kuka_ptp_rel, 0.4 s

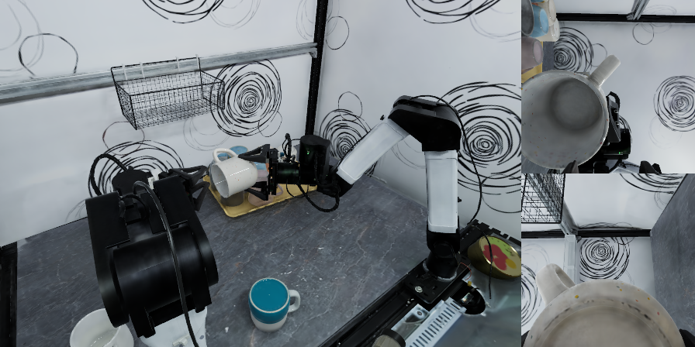R joints 26 107 48 59 -23 91, 420 -17 204, 64 77 0, -1 1 -100, 90. L joints -7 99 47 54 61 -93, 395 110 247, 38 -93 3, 0 4 100, 39. Camera -140 326 615, 69 -49 -54, -58 -82 0

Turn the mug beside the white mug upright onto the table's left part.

R: PTP_REL {A1 0.09, A2 -0.07, A3 -0.04, A4 -0.54, A5 0.26, A6 -0.13}
R: GRIP(49.2)
L: PTP_REL {A1 -7.07, A2 5.07, A3 5.93, A4 -2.83, A5 -7.66, A6 1.40}
L: GRIP(40.1)
